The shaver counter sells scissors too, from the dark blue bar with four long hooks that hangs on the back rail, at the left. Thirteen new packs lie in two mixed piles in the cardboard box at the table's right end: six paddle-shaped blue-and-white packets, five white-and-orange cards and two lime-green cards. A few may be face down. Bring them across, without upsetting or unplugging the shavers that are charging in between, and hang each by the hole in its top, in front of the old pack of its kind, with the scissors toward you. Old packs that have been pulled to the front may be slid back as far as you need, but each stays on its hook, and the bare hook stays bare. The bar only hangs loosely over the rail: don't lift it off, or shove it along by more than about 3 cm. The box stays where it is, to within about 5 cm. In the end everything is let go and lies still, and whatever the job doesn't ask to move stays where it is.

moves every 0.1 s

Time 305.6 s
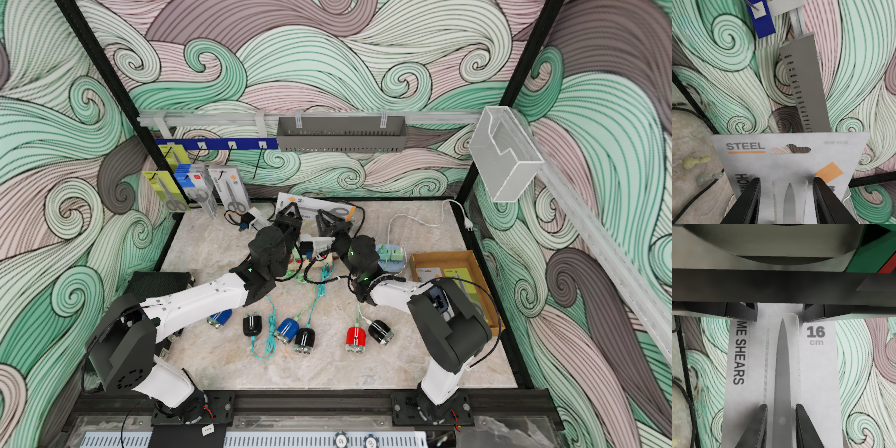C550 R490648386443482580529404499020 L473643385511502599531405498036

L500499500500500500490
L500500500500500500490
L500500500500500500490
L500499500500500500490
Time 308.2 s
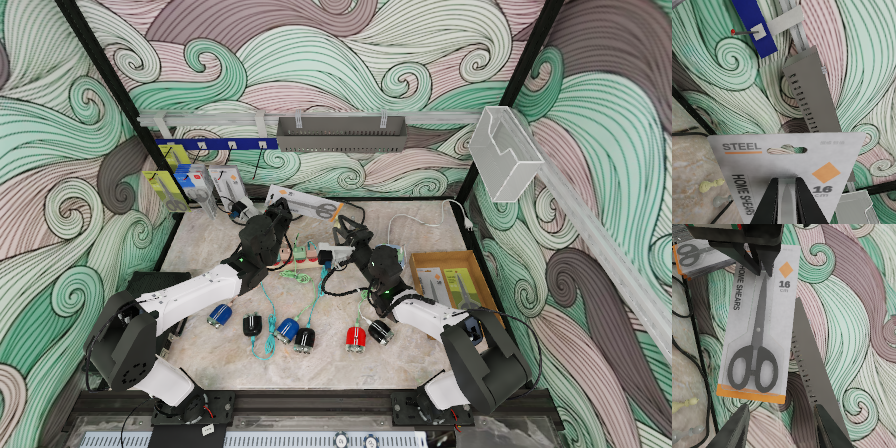C550 R504647376446488583530405506046 L464643393508504600544410500012

R532518494478506498500 L479487504500502518500
R534525495474507498500 L478480500502503520500
R542530494469510498500 L471476500502503523500
R545527492468511499500 L466475501503503525500
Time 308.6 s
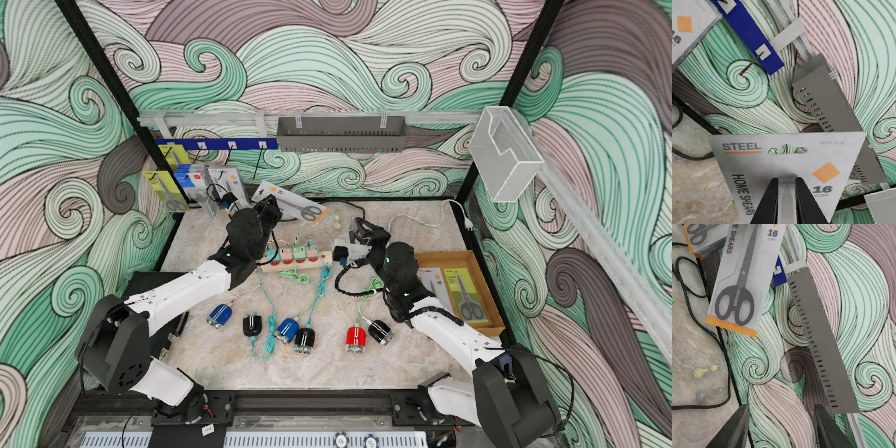C550 R516649373453504588531407521046 L455642395507507599561421501012

R543526492468512500500 L467478501502503527500
R543524492468513501500 L469480501501504528500
R543524490469514502500 L470481501500504528500
R543523488469515503500 L470479501500504528500
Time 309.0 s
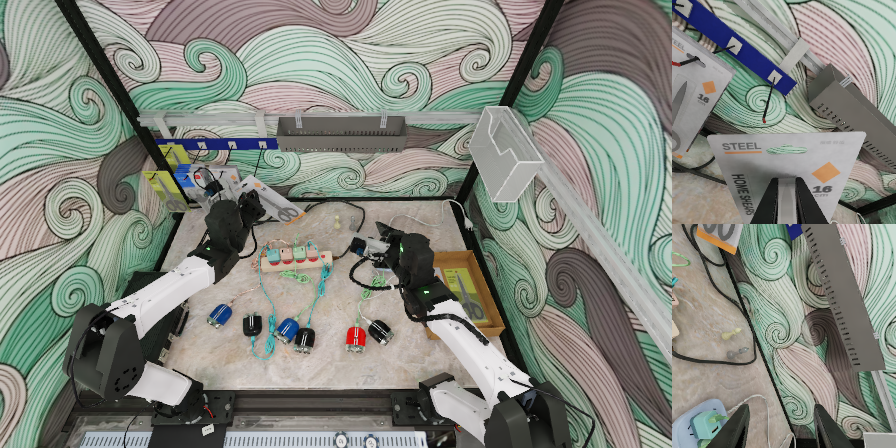C550 R527651372462523590536414537046 L444640398505510599578438502012

R543522486470515504500 L470479500501505528500
R543520485471516504500 L470480500501505529500
R542519484472517505500 L472486499500505529500
R541517483472517505500 L474490498500506529500
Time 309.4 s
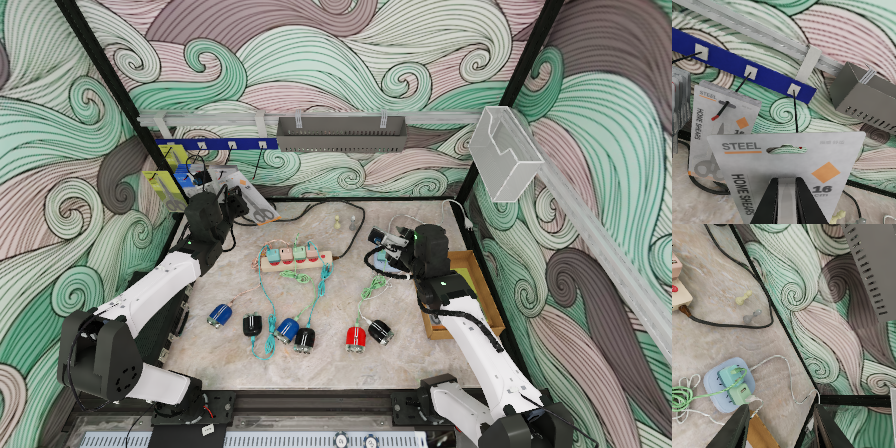C550 R542655369477546586548428551046 L431639401503514599594465502012

R540517483473517506500 L477501496500507528500
R540518483473518506500 L478508494501508527500
R536524483474517506500 L479518493501507524500
R532525482474517507500 L480525494501505521500
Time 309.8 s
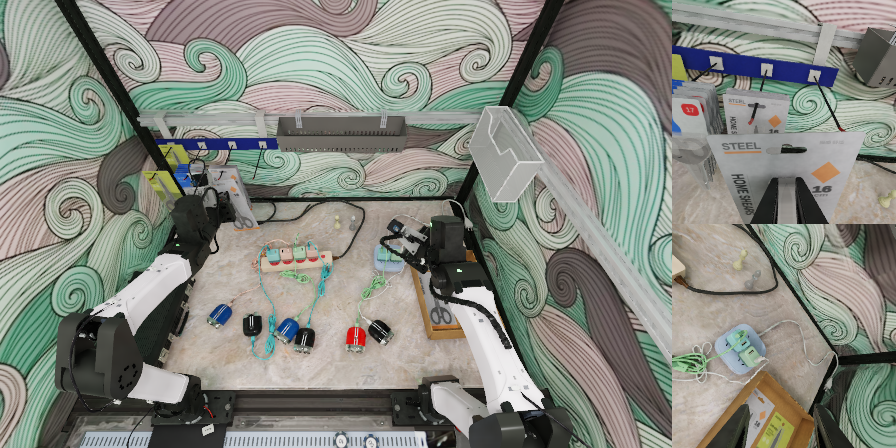C550 R553656367488560579560441554046 L422645401503518598599487499012

R523521484480513505500 L488515495503504514500
R524520485480514506500 L489509502504503510500
R527521485480516506500 L488508509505501506500
R533522486479519507500 L488509515504500504500
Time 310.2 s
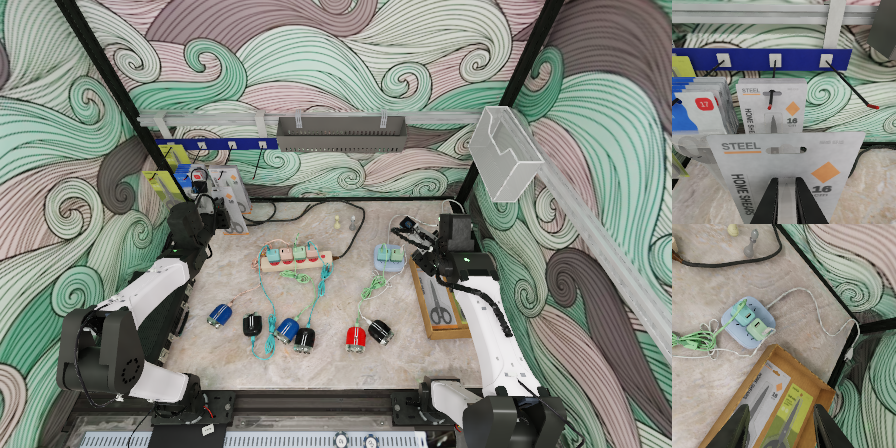C550 R563662364496574567572456553046 L415652402502518598600500498012

R533524484478519508500 L491510518
R533524483478520508500 L497502515502500501500
R532523482478520509500 L500492512503501500500
R530523482478520509500 L501482508505501499500
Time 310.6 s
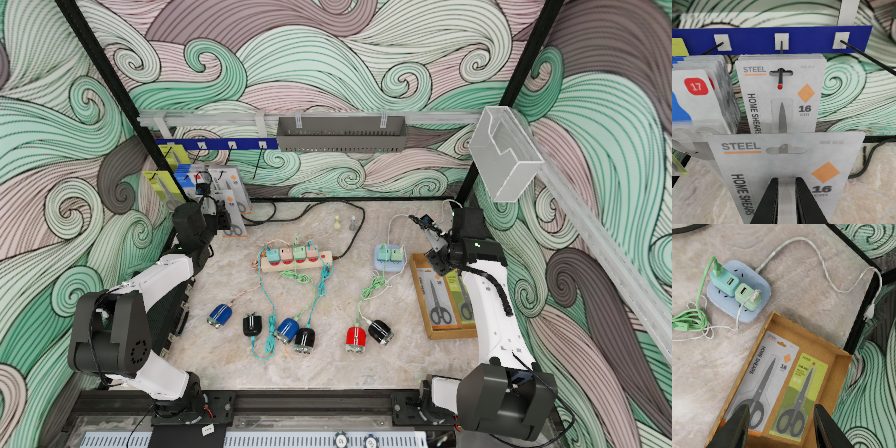C550 R574668361502585553585470544046 L413658406501521598600502499012

R529522481478520509500 L501481504506501499500
R528522481479520510500 L501486502504500499500
R528521480479520510500 L502488501504500499500
R518515483484514507500 L501489501503500499500
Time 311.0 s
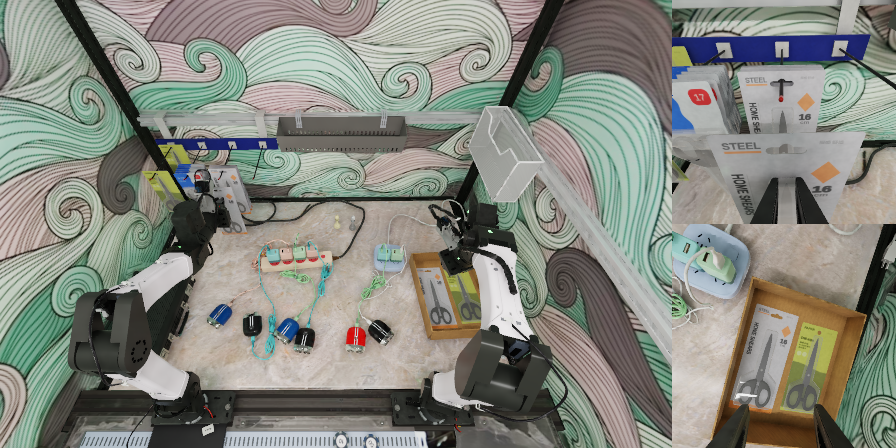C550 R584674359504593538594484529046 L413656407501519598600502499012

R515514483485513507500 L501489501503500499500
R513512484485512507500 L501490501503500499500
R516512485485513507500 L501490501503500499500
R511510487488510506500 L501493501
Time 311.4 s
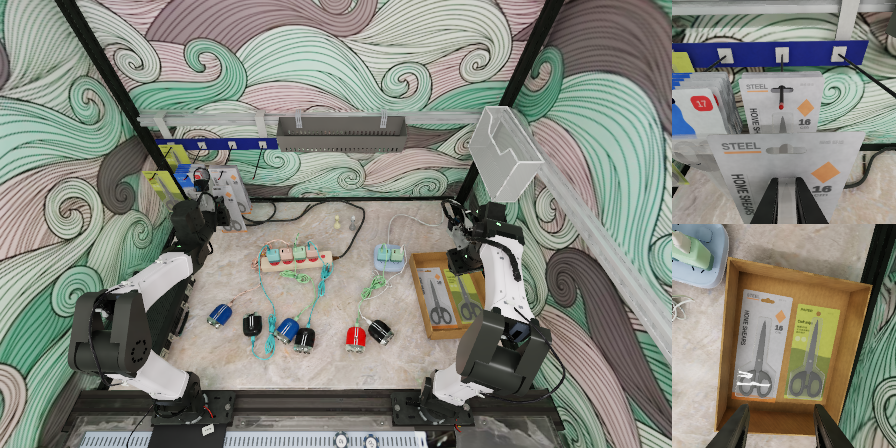C550 R589677358503596528598491519046 L413655407501518598600502499012

R507509485489508505500 L501495500
R506507486490507505500 L501497500
R507507488490507505500
R508507489490507505500
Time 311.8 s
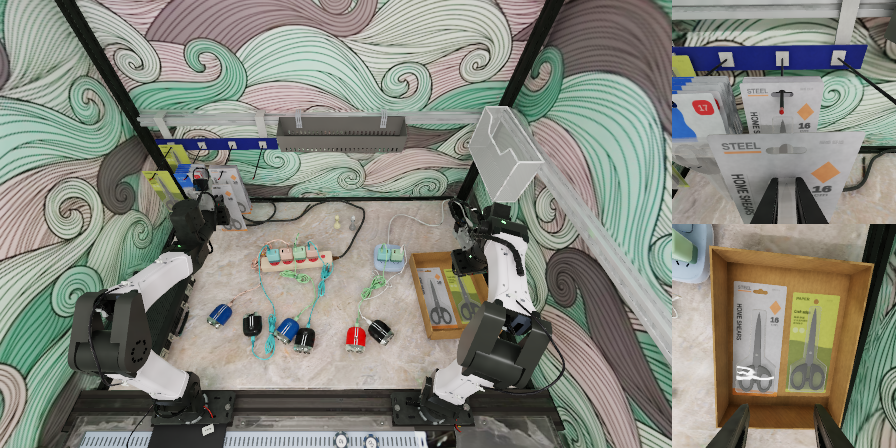C550 R591679356502597524599494513046 L413654407501517599600502499012

R506507488490506505500
R503505489491504504500
R502505488491504504500
R503505488491505504500
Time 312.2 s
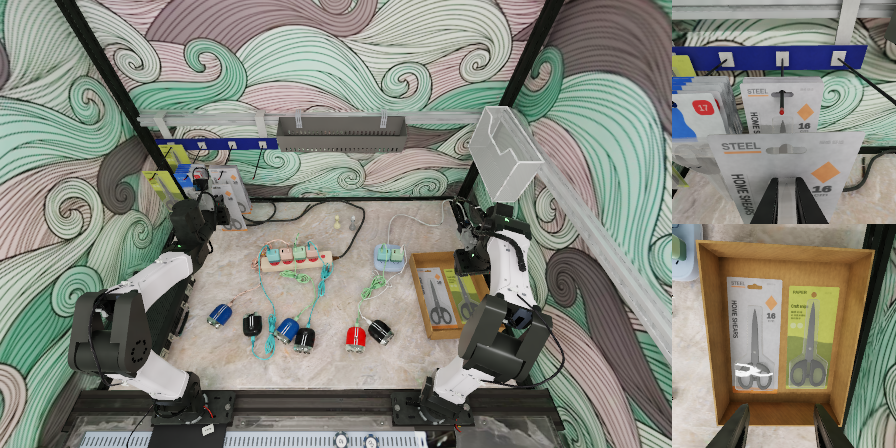C550 R593680356501598519600497508046 L413654407501517599600501499012

R503505489492504504500
R501504489493503503500
R499502490494502503500
R498502491494501503500
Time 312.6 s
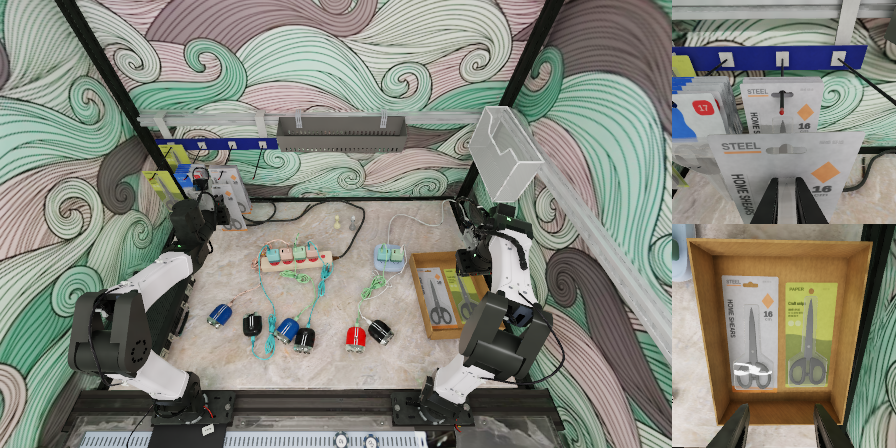C550 R595681356501598518600498506046 L413654407501517599600501499012

R498501491494501503500
R498502491494501502500
R498502492495501502500
R499502493496500502500
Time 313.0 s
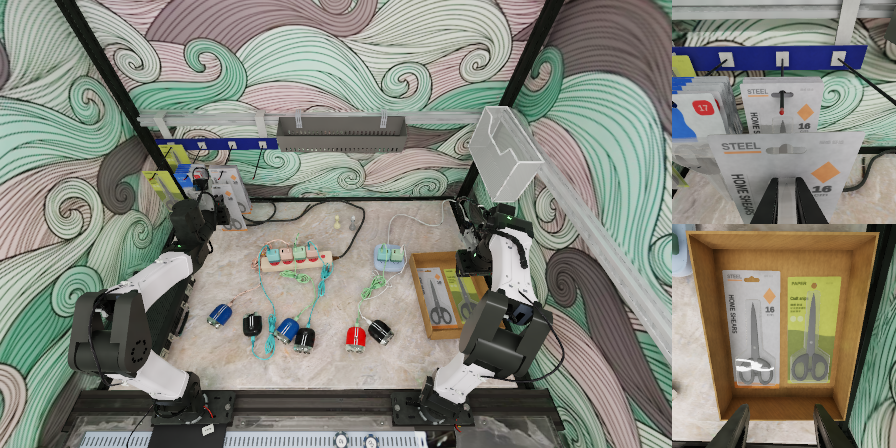C550 R594681354499599515600500505046 L413654407501517599600501499012

R500501496
hold
hold
hold
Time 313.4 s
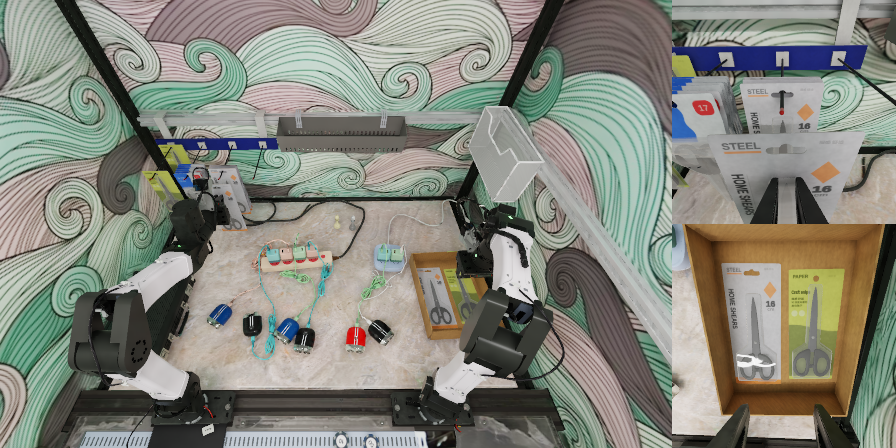C550 R594681353499599513600501504046 L413654407501517599600501499012

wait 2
R501503501503500500495 L500499502
R503506502505500500495 L499498505
R507515502511501502500 L499498511
R511521502517501502500 L498501515500500501500
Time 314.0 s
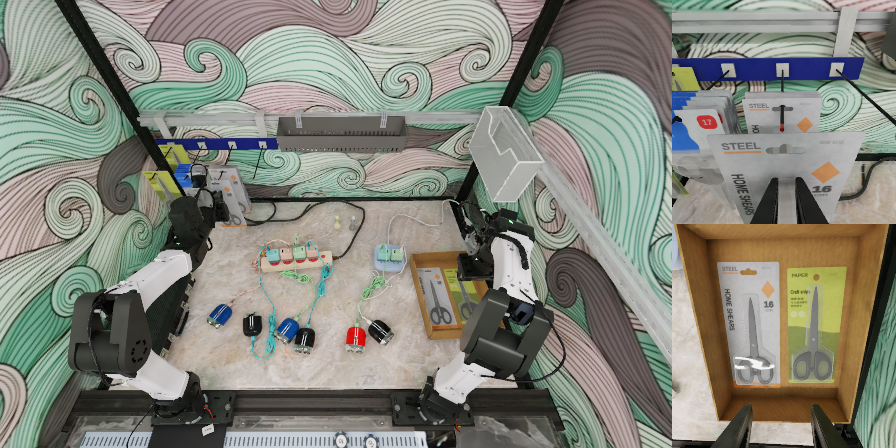C550 R595684353497599514600502504042 L413650408501514599600501499012

R514523505524501502500 L499510516
R516521512529499500500 L499518514496500501500
R517520518532497498500 L498519512496500500500
R518520522533496496500 L498515511497500500500
